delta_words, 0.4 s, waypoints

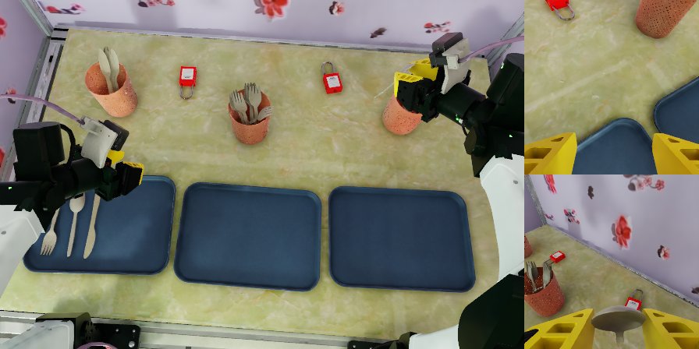R 262 605 411, -58 33 74, 79 4 61, 31. L -252 737 294, 50 69 52, 81 -16 -57, 50. Camera 879, 1 94 34, 100 -1 0

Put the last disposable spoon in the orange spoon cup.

R right 61 down 21 away 26 tipnear 6 cw 10 tipright 9 close 31 L left 57 up 4 away 14 tipaway 8 ccw 23 tipleft 6 open 1
